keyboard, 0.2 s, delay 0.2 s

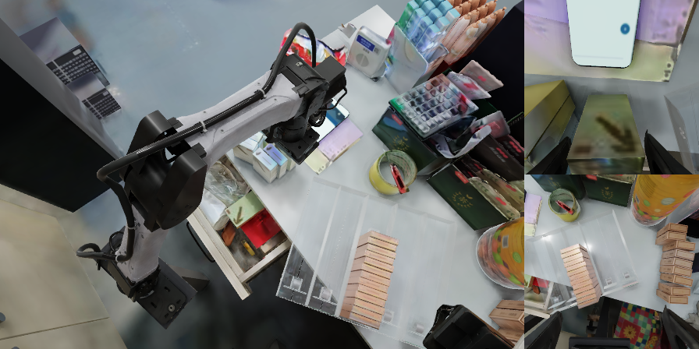R 266 452 -60, 29 88 38, 78 2 -63, 92. L 55 678 289, 0 100 -1, 72 -1 -69, 66. Camera 1218, 0 95 32, 100 0 0

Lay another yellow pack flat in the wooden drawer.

L> x11
